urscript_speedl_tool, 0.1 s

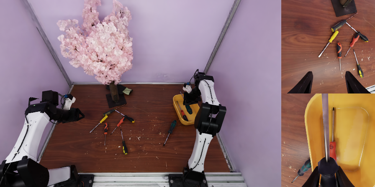R 312 739 563, -19 98 10, 97 18 14, 26. L -358 664 410, 29 86 41, 95 -31 -3, 55. Camera 860, 0 75 66, 100 0 0

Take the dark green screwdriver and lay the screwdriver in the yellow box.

speedl(in_tool([0.022, 0.086, 0.016, -0.17, 0.02, -0.04]), a=5) # right
rq_move(255) # right
speedl(in_tool([-0.005, -0.107, -0.022, 0.19, 0.08, -0.10]), a=5) # left
rq_move(93) # left
